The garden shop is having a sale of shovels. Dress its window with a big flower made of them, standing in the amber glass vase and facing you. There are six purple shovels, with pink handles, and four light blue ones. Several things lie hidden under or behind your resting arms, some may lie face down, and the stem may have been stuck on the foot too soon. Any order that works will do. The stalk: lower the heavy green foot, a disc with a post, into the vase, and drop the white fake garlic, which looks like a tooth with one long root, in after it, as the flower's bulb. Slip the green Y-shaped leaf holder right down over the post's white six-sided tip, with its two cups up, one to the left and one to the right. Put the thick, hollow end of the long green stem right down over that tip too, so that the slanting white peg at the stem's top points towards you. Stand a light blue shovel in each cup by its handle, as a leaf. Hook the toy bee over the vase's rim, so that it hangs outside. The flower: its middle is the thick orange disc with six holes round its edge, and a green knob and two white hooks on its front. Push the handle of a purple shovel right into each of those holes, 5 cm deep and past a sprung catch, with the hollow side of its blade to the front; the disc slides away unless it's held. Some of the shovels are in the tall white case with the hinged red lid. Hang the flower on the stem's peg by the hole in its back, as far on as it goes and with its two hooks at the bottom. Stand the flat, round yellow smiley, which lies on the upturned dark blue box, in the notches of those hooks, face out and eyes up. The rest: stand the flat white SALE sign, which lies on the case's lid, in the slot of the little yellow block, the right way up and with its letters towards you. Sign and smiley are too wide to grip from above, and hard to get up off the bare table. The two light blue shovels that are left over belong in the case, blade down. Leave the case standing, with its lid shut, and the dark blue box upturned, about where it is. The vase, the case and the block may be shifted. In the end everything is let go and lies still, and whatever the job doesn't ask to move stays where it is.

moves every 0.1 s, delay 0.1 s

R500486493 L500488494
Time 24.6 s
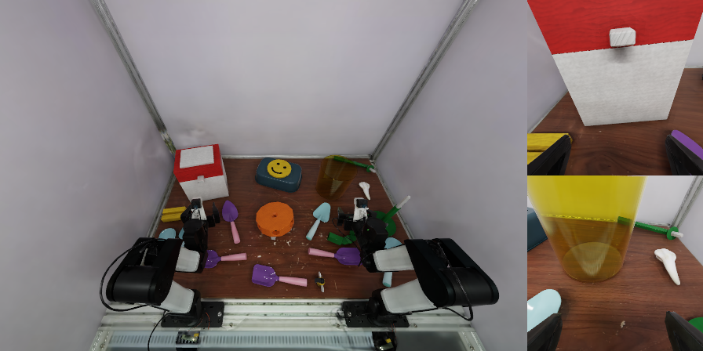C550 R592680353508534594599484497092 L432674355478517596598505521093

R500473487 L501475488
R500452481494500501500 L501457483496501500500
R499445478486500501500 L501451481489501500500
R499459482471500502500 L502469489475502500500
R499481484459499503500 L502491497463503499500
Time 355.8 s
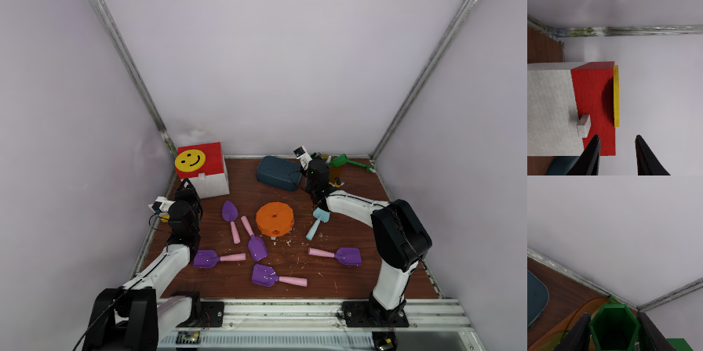C550 R553646397524515596565424495039 L427643360470502595497400502036

R500512500
R500511501
R500508501
R500505501
R500503500
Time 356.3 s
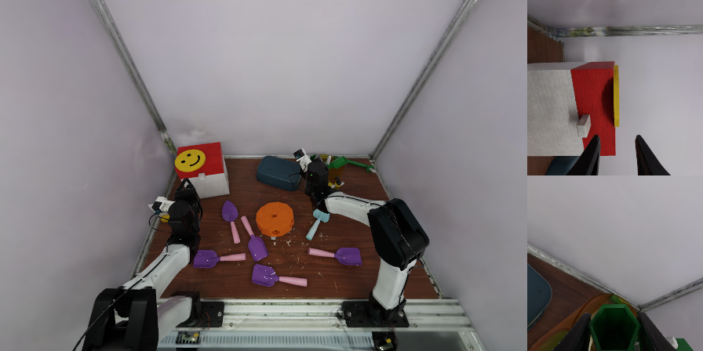C550 R553649397524515596565424496039 L427643360470502595497400502036

R500503500
R500503500
R500502500
R500502500
R500502500
R501502500
R501502500
R501502500
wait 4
R500501500499500499520
R500501500499500499520
R500501500499500499518
hold
hold
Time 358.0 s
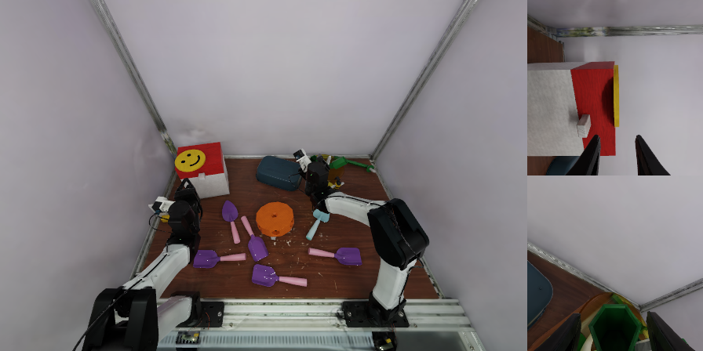C550 R553650397524516596565424497058 L427643360470502595497400502036

hold
R497497488
R495495476
R496490466500501501473
R500481461501502502473
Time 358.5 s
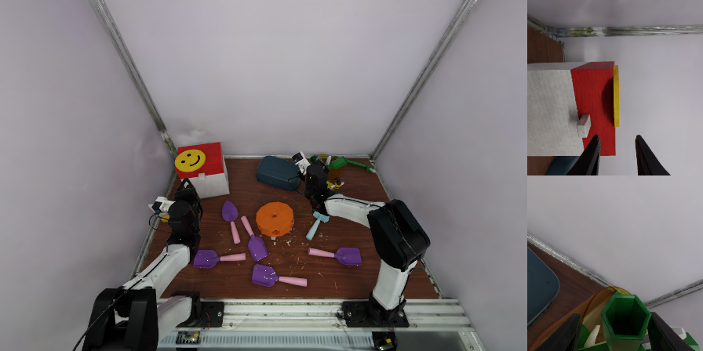C550 R552651394523517596564423498052 L427643360470502595497400502036

R506478464501503503485
R512478468501504504492
R530469472502509509492
R544461473503513514492
R556456483505517522490
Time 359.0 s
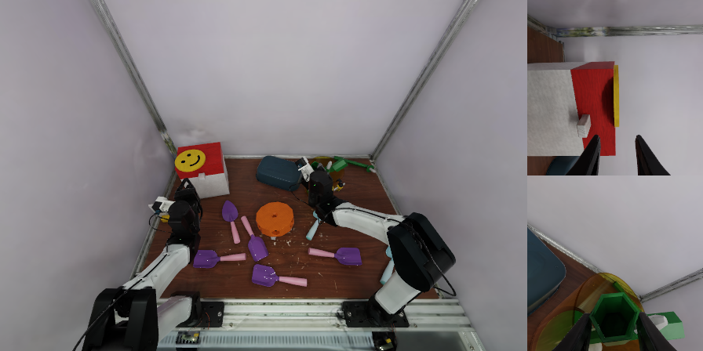C550 R553647382522520596567426500039 L427643360470502595497400502036

R566457494507521528490
R567464509508522533490
R563467520509522535490
R560470528511521537490
R558472534514520537490
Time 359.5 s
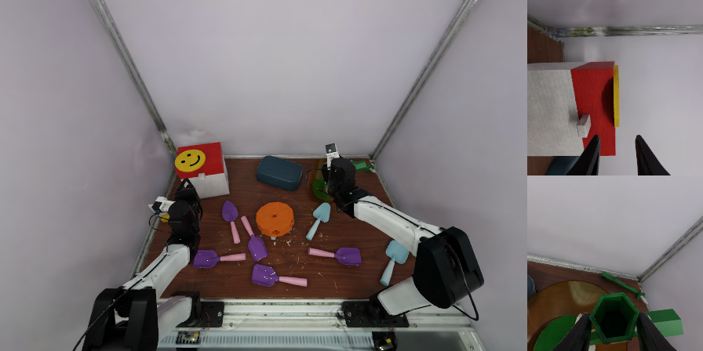C550 R574637384535527590585451482039 L427643360470502595497400502036

R556475539517519538490
R554478540519518540490
R553484539521517541490
R549488537523516542490
R542495535526515542490
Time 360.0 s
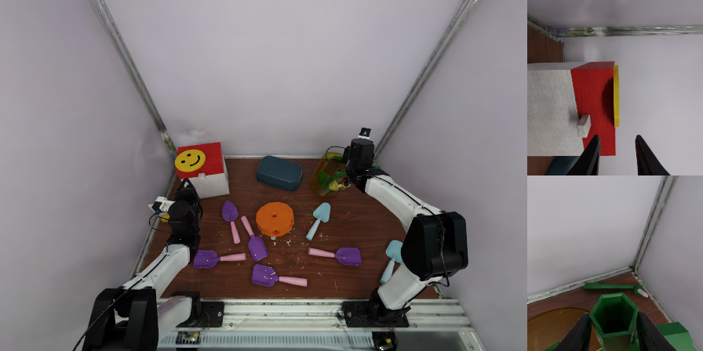C550 R597635398547534581588482457039 L427643360470502595497400502036

R536499535528514543490
R531505534530513544490
R523509535533512544490
R517514534535511544490
R516516533536512542490
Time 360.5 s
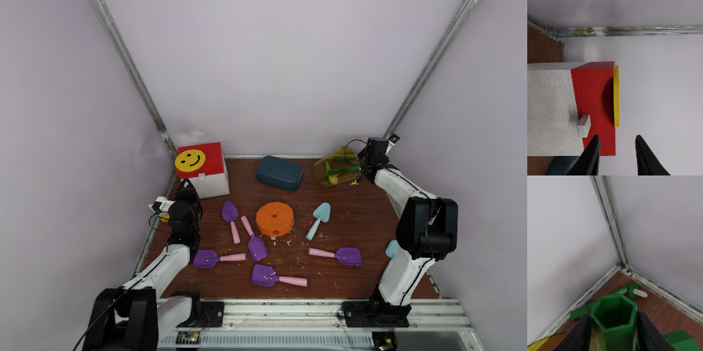C550 R624646406556542571569524432039 L427643360470502595497400502036

R516519530536513541490
R519519526536515538490
R520519520537517537490
R519521517539519535490
R515537510539520539490
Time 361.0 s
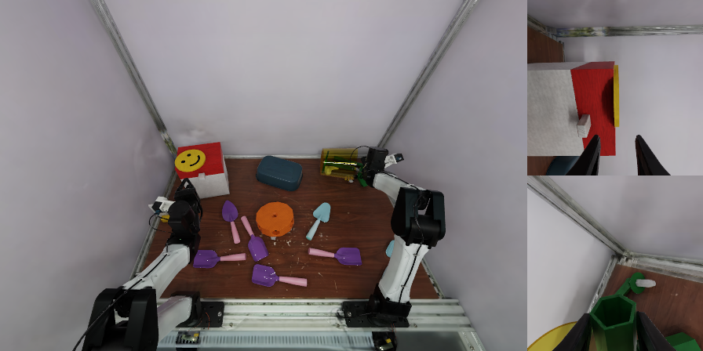C550 R634663410554546570541558430039 L427643360470502595497400502036

R514559506540521544490
R507572501535517544490
R500500500500500500490
R500500500500500500490
R495502501495497498490
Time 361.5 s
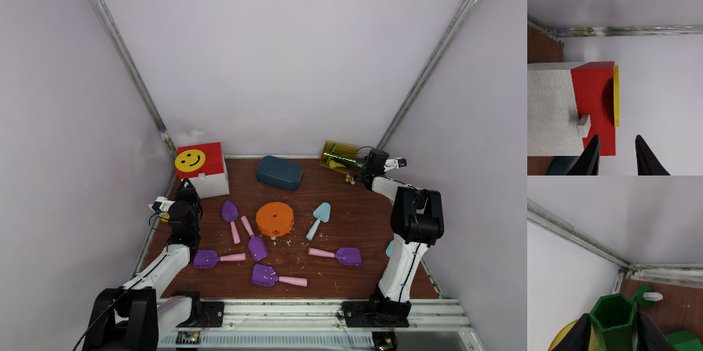C550 R637662410560537571535568435040 L427643360470502595497400502036

R500504499
R503504498500502504490
R503504498500502504490
R503503499500502503490
R502501499499502502490
R501500500498502500490
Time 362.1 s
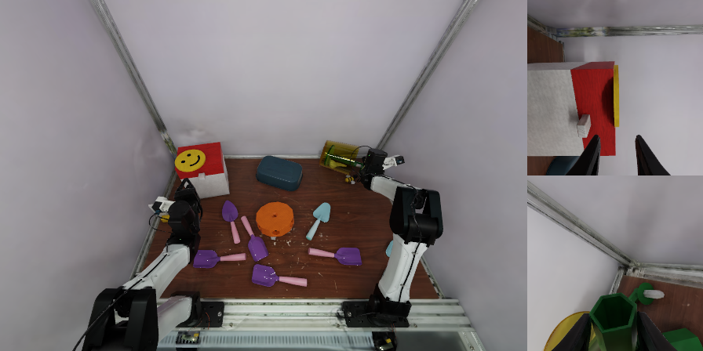C550 R635662411559538571539565434040 L427643360470502595497400502036

R501499500497502499490
R500498501497502498490
R500496501496501497490
R501496501497502496490
R502496500498502496490
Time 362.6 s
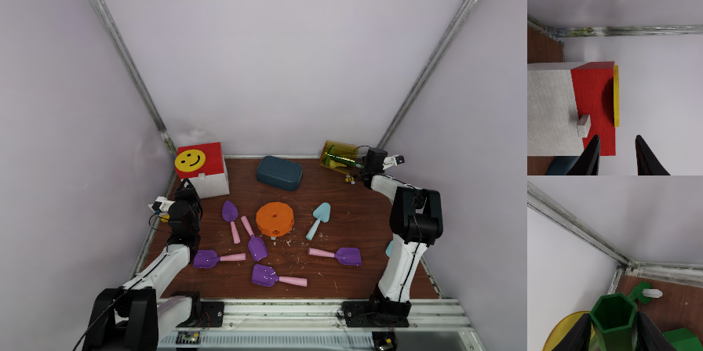C550 R635662411559539570538564433040 L427643360470502595497400502036

R503496500498502496490
R503496500498502496490
R503496500498502496490
R503496500498502496490
R503496500499502497490
R501496501
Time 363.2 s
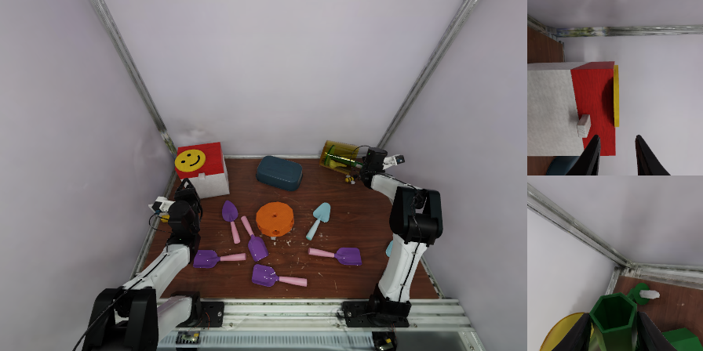C550 R636662410561540569538562431040 L427643360470502595497400502036

R500496502
R499495502
R499496502
R499496502
R499496502
